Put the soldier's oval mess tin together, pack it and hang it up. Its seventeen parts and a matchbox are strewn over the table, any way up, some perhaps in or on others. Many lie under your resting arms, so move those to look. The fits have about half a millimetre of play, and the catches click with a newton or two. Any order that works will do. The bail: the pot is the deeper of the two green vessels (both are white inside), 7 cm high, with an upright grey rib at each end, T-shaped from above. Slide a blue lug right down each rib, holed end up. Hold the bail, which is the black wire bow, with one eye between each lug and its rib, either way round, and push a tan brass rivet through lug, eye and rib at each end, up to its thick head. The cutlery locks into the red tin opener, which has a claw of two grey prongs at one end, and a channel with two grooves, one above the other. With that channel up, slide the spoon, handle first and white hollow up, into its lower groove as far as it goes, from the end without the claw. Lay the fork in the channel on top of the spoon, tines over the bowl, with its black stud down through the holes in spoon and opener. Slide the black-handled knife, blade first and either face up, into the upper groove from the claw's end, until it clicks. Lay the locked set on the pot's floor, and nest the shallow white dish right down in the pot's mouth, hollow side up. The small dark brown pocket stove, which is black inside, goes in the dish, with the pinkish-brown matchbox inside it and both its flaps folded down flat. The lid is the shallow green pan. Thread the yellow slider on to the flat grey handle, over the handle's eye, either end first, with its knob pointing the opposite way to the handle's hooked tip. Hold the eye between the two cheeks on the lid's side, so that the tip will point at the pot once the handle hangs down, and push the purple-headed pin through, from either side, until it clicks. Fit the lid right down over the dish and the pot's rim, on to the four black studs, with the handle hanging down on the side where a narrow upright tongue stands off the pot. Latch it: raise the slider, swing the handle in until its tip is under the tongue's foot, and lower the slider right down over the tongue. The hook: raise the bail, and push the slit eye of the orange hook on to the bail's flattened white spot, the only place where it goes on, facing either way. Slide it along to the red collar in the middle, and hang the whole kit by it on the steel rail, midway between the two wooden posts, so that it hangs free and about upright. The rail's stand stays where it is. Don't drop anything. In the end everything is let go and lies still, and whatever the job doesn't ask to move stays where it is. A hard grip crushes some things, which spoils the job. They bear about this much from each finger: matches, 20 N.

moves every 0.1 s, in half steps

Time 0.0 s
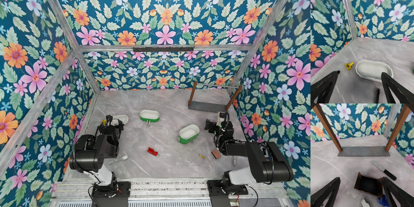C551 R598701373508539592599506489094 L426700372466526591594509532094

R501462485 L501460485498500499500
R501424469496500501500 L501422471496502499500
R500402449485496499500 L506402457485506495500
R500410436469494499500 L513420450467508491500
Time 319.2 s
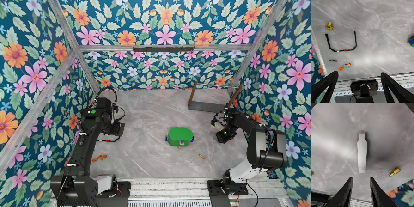C551 R606716343501600497587501549039 L444675340504597525599500484092

R500530508
R501522514506500501500
R502520516506500501500
R501516514
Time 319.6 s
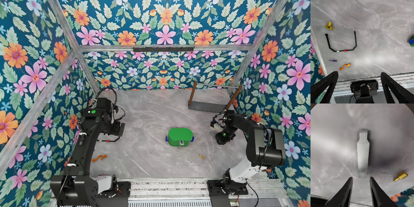C551 R607720343501600497587501549039 L444675340504597525599500484092

R501516512
R500518510
R502518510
R502514510
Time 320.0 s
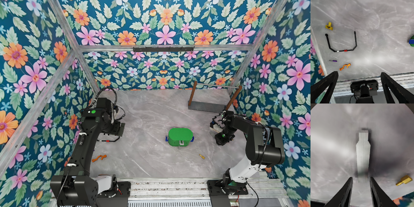C551 R607723342501600497587501549039 L444675340504597525599500484092

R501508512
R501504512
R500502510
R502502508
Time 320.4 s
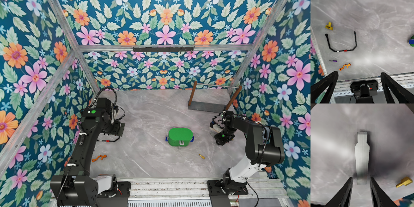C551 R607723343501600497587500549039 L444675340504597525599500484092

R501502506
R501502506
hold
hold
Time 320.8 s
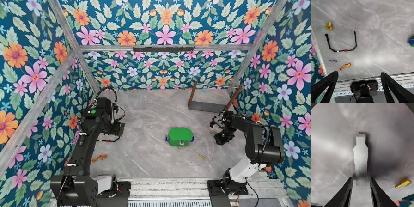C551 R607723344501600498587499549039 L444675340504597525599500484092

hold
hold
R498498500500500500462
R498498500500500500462
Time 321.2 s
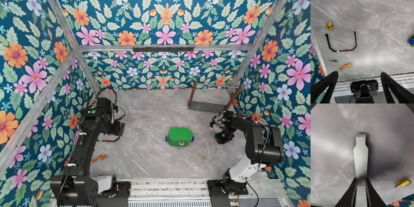C551 R607723344501600499587499549019 L444675340504597525599500484092

R498500500500500500482
R500498500500500500482
R500498500500500500482
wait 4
R494480501502498501490 L481516517504504499493
R490460502502496501490 L463532533506508499493
R487442505503494503490 L450544549510512498495
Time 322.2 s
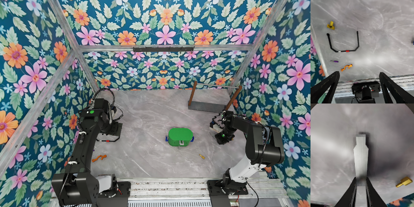C551 R606722343501600497587500549019 L440679342503597525599500485086

R470442519510486508490 L450544559513518495491
R453452527515478511490 L456540566517522494492
R440468526516470515490 L456538568519524495500
R437474529516468517490 L456538568521524495491
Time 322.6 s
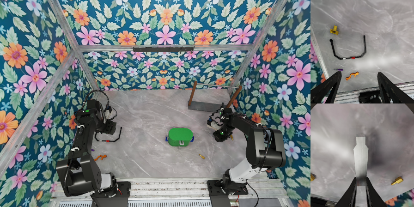C551 R600717346497600501582502557019 L430687350507596528598499480076

R438474535518466516490 L456538568521524495491
R438472541523466517490 L454538568521524495495
R435470548524466517490 L455538570521524495492
R436468550527466518490 L454538568521524495492
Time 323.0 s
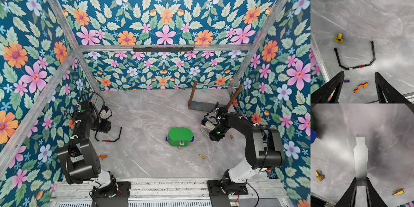C551 R591716348489599504572505569019 L421696358511594532596498473064

R434468552527466518490 L454536568521524495495
R434468550527466520490 L453532571524524496491
R432468551527466520490 L450528575524522496492
R432470551527466520490 L449520580526522498500
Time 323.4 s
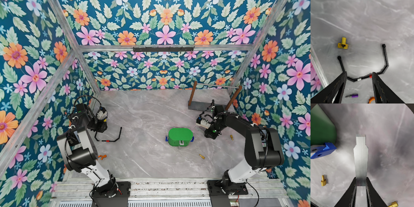C551 R583714352480598510560504580020 L413706364516592535594496466055

R432470551525464519490 L447518582528522498492
R429472549525464519490 L447520580526522498492
R429476547523464519490 L448522576526522496495
R421476549526460523490 L467508559520516497500
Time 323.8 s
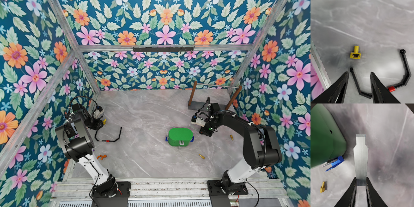C551 R573712357471595514546501589019 L404713374520590540591498460047

R412474553526456525490 L486492538518512498500
R430476545523466521490 L500480527514510499500
R427474546526464523490 L503478522512508497500
R421472547526460525490 L503478520510506498500
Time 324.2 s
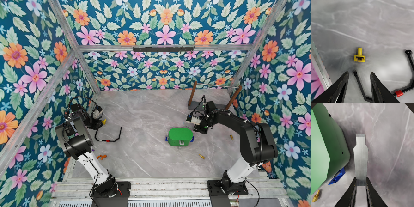C551 R565711361462591515533497594020 L403714375520589542590499457047

R406470555529454526490 L502480518510504498500
R396468557531450528490 L503484514508504498500
R424470542526462523490 L504492507
R425470540526462523490 L501494506
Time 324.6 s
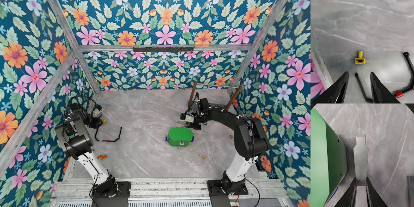C551 R553709367451586515513490599019 L403712377522587544590500455047

R421468541526460525490 L499494504
R432472536521466522490 L500498500
R428472535521464522490
R434472532521466522490
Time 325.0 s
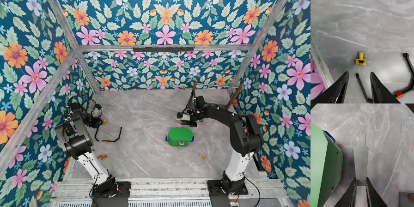C551 R544707372442580513497483598020 L403712378522586545589501455047

R432472532521466522490
R448478522517474519490
R455478519514478517490
R459478518514480515490
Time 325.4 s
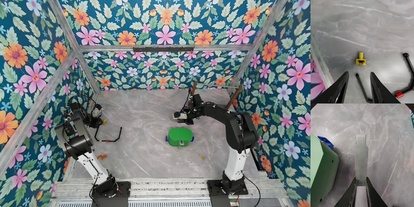C551 R538706375436577510488478597020 L403712378522586545589501455047

R457478520514480515490
R459478518513480513490
R462480515511482514490
R466482514509484512490
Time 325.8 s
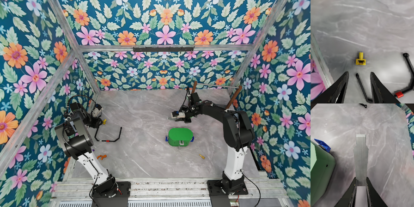C551 R534705377433574509482472594020 L403712378522586545589501455047

R466484512509484512490
R467484510507486513490
R473486506507488511490
R479486505504490509490
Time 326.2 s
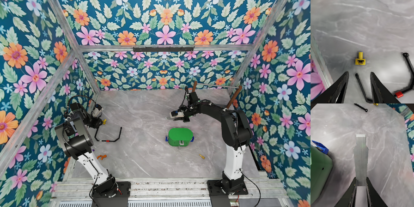C551 R531705378431572507479470593020 L403712378523586545589500455047

R482486504504492507490
R484488504504494507490
R486490501504494507490
R486490501502494508490
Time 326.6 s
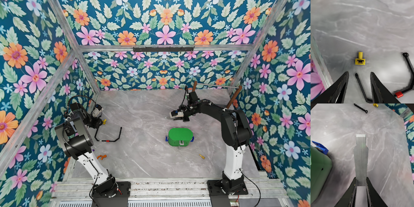C551 R531704378430571507478469592020 L403712378523586545589500455047

R486490503503496505490
R491492504
R495494503
R497496505
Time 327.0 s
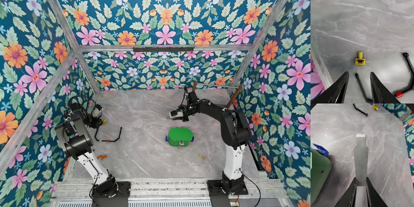C551 R529703378429570506477469592020 L403712378523586545589500455047

R499498504
R499498504
hold
hold
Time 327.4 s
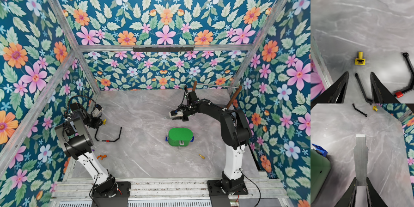C551 R529703379428569506477467592020 L403712378522587545589500455047

hold
L504512509
L510526516
L510526516
L510536516500500498500
L512542518
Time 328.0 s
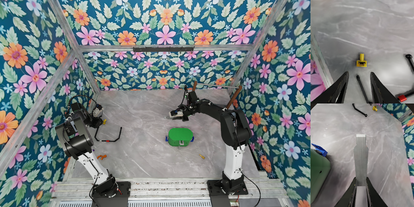C551 R529703379428569507477467592020 L403712379521586547589503455047

L511544514
L511544514495500495500
L511540512495500497500
L511538514
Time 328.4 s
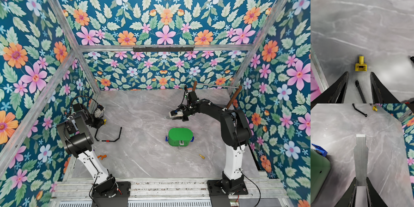C551 R529703379428569507477467592020 L404716380522586546589502455047

L509532512
L509534512
L509536510
L509540512
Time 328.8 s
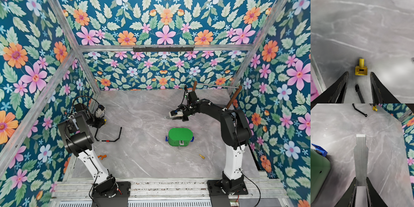C551 R529703379428569507477467592020 L404718382521586546589503455047

L510536508
L508530506
L507524504
L507524503
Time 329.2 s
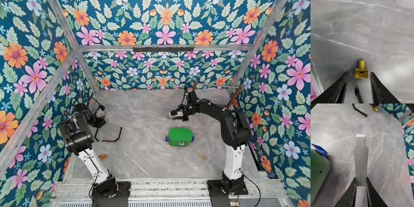C551 R529703379428569507477467592020 L404719383521586547589503455047

L507524503495500495500
L507524503495500495500
L507520503
L505506505
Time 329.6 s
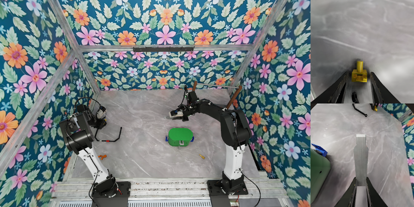C551 R529703379428569507477467592020 L405723382523587544589500455047

L501496506
L499496504
L499496504
L499496502
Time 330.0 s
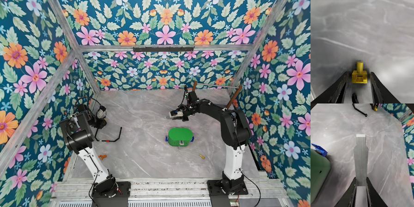C551 R529703379428570507477467592020 L405723383523587544589500455047

hold
hold
hold
L500498500502500500460
L500498500502500500460
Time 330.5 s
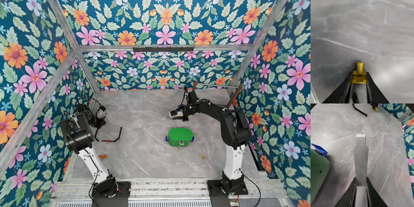C551 R529703379429570507477467592020 L405723383523587545589500455027

L500500500500500500473
L500500500500500500473
L500500500500500500473
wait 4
L506472499502500500490
L510444498502502500490
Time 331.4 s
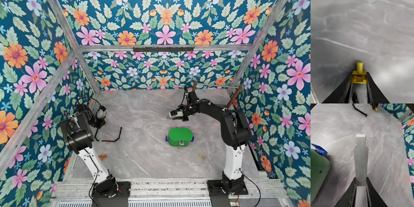C551 R529703379429570507477467592020 L406723383523587544589499455028

L536432494509510496490
L562424494517516494490
L580426492522522491490
L595444484522524489490
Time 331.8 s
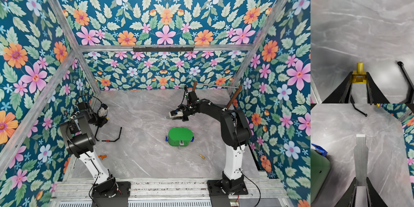C551 R529703379429570507477467592020 L414714382529583547586499450028

L595456484522526489490
L593458486524526490490
L592452491528528489490
L591446493531528491490
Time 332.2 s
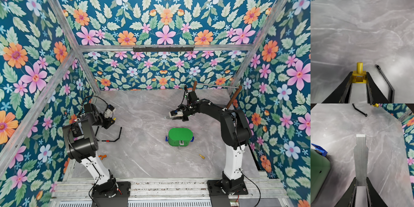C551 R529703379429570507477467592020 L428710379540577549580497439028

L590446491533528490490
L590448491533528490490
L592450489530528489490
L590450491530526489490
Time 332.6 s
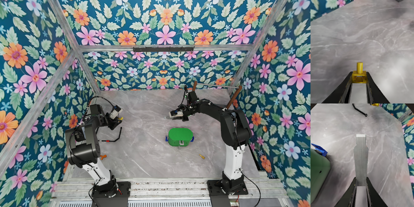C551 R529703379429570507477467592020 L442705377551569551571500429028

L592450489530526489490
L590450489530524489490
L590448489530524487490
L588448490530524487490
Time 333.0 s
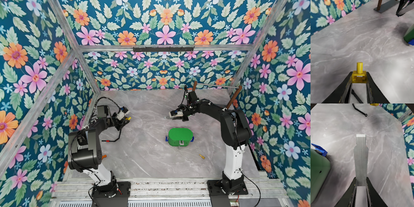C551 R529703379429570507477467592020 L457700374562560550561504421028

L589448487530524487490
L588448488529524485490
L588446488531522484490
L588446488531522484490
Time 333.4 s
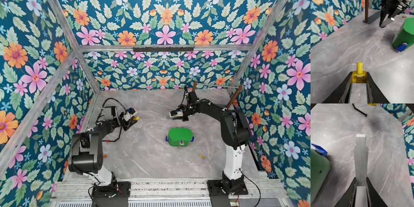C551 R529703379429570507477467592020 L471696372572551548550509414028

L587446486531522484490
L588442488531522484490
L586442488531522484490
L585442486531522484490
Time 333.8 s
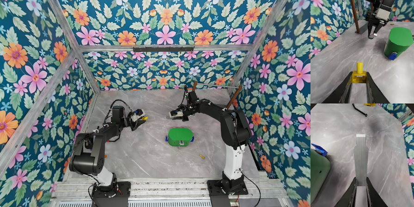C551 R529703379429570507477467592020 L486691370581541543540515410028

L585444486531522484490
L585446484531522484490
L581450485529520485490
L555466491522512489490
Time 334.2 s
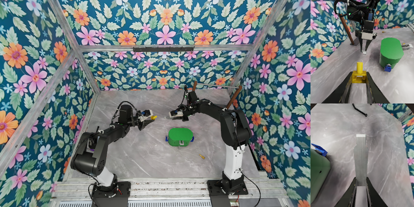C551 R529703379429570507477467592020 L499684367588530536529525408028

L546478495518510490490
L543484500515508492490
L545486498515510492490
L543482500515508492490
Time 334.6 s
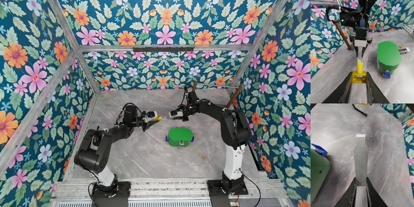C551 R529703379429570507477467592020 L506684366591526532525527407028

L534476506517506492490
L523474509515502494490
L517478512513500495490
L514484515511498495490
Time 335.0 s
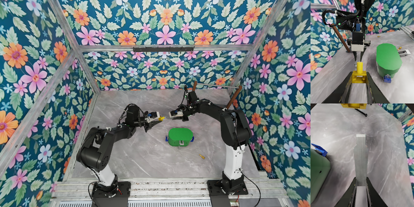C551 R529703379429570507477467592020 L510683366592524530522529407028

L516490517511498495490
L516494517510498498490
L517492519510496498490
L513488520512496497490
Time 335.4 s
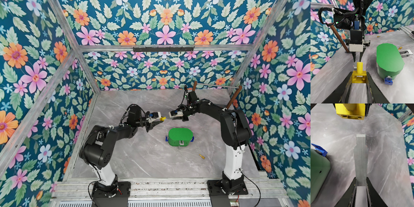C551 R529703379429570507477467592020 L512685366593524528521529407028

L508486519512494497490
L504486516510494498490
L503484514510494498490
L503484514510496498490
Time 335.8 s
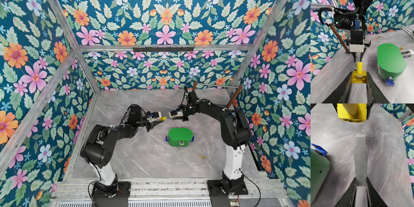C551 R529703379429570507477467592020 L513685367593523529522529407028

L503484512510496498490
L502488510508496498490
L502492508506496499490
L501496504
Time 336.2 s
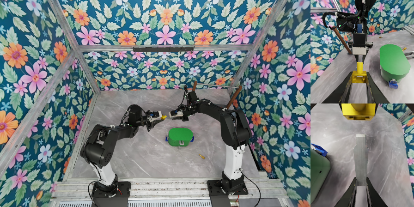C551 R529703379429570507477467592020 L513683368593521531524533409028

hold
hold
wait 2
L502504501
L507504503498504500490
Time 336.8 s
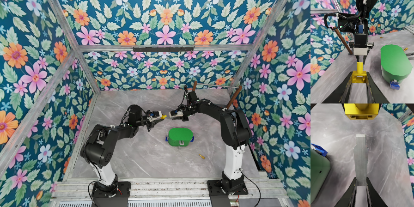C551 R529703379429570507477467592020 L513683369592521532524533409028

L510504506
L512502507
L509500502
L504502499
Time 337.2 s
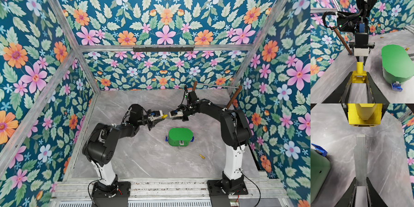C551 R529703379429570507477467592020 L514684370593521531524533409028

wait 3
L501502496506496501490
L503506493513488501490
L504508491516484500490
L500512492516482500490
